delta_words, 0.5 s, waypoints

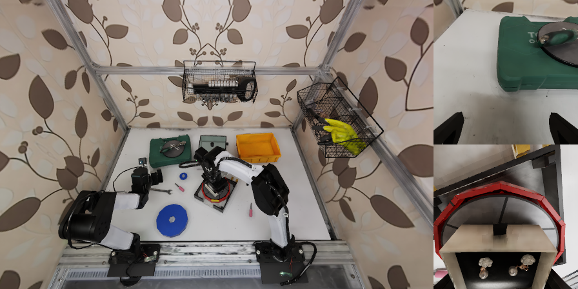R -8 803 391, 0 100 -2, 66 -1 -75, 77. L -349 821 482, -16 51 84, 98 1 18, 95. Camera 885, 0 78 63, 100 0 0

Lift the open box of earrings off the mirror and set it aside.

R right 1 up 2 away 2 tipaway 0 close 5
